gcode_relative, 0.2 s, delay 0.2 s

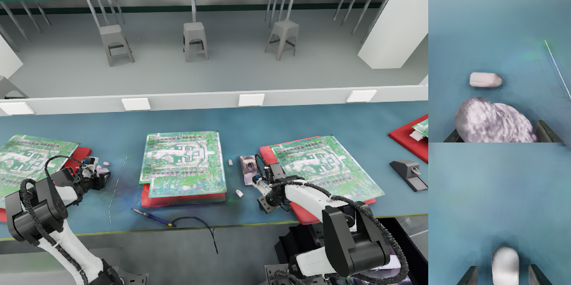R 253 -256 17, 13 9 -99, 46 -89 -2, 42. L 453 478 20, 83 -22 -52, -26 -97 -1, 56. Camera -62 -18 830, 64 -4 -77, -6 -100 0

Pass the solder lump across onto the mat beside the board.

T1 G91 G1 X-0.2 Y-0.4 Z-0.3 A0.0 B0.0 C0.0 S41.1
T2 G91 G1 X0.0 Y0.7 Z0.3 A0.0 B0.0 C0.0 S16.1
